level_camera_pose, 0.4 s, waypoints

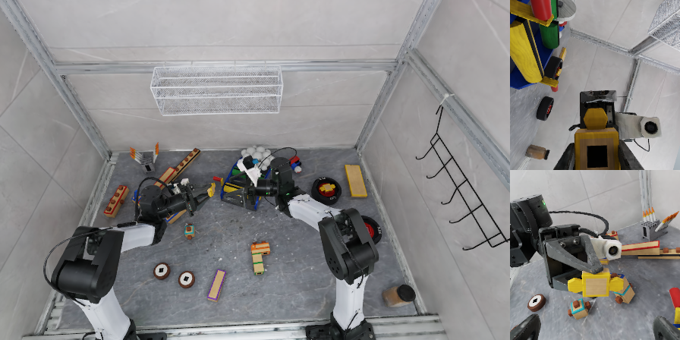R -67 720 482, -98 16 10, 14 31 94, 87. L -140 738 482, 86 5 50, -14 -93 33, 30. Camera 912, 2 79 61, 100 -2 0
R483680371402516510514531594087 L465685370586505550486407533030

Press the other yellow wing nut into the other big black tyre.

R483680371402515510514530594088 L465683371586504551486406531000
